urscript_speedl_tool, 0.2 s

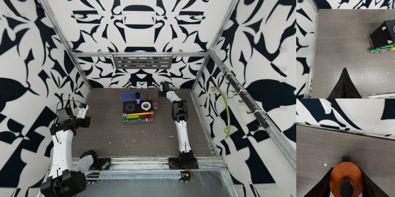R 152 859 769, -14 77 62, 98 1 20, 54. L -403 682 366, 6 78 62, 100 0 -9, 0. Camera 891, 1 77 63, 100 -1 0

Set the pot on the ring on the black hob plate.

speedl(in_tool([0.029, -0.036, -0.175, 0.02, -0.15, 0.47]), a=5) # right
rq_move(221) # right
speedl(in_tool([0.000, 0.000, 0.000, 0.00, 0.00, 0.00]), a=5) # left
rq_move(255) # left
